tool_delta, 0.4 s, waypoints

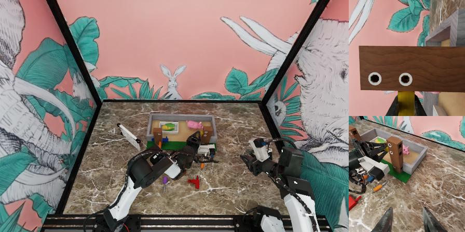R 320 692 349, -45 51 74, 86 0 52, 42. L 130 762 506, 40 -2 92, 3 100 1, 18. Camera 884, 0 77 64, 100 -1 0

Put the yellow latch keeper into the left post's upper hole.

R500500500500500500501 L485497492498499502499
